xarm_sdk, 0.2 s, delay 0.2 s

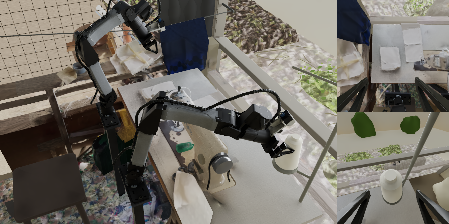R 501 -460 296, 88 -21 -42, -23 -97 -1, 93. L 273 274 329, 50 2 -87, 2 -100 -1, 93. Camera -159 -1008 1100, 28 69 -66, 93 -37 0
right.set_servo_cartesian([500.7, -460.4, 296.2, -178.4, -65.3, -14.9])
right.set_gripper_position(850)
left.set_servo_cartesian([273.1, 274.3, 328.7, -179.5, -29.8, 0.7])
left.set_gripper_position(850)

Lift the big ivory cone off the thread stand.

right.set_servo_cartesian([544.5, -469.2, 276.9, -179.7, -65.1, -13.8])
right.set_gripper_position(782)
